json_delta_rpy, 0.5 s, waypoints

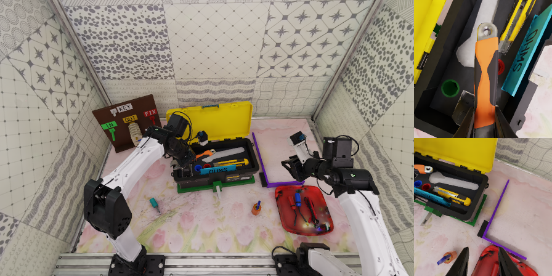R 282 -247 266, 64 37 -67, 50 -87 -1, 36. L 348 106 186, 23 -36 -90, -85 -53 0, 23. Camera -107 29 895, 62 2 -78, 0 -100 -2

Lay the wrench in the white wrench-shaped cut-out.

{"right": {"position": {"x": 2.7, "y": 0.0, "z": 5.6}, "rotation": {"roll": 0.8, "pitch": -2.7, "yaw": -0.1}, "grip": 0.37}, "left": {"position": {"x": 25.7, "y": -67.0, "z": 4.5}, "rotation": {"roll": -2.2, "pitch": -4.9, "yaw": -10.6}, "grip": 0.00}}
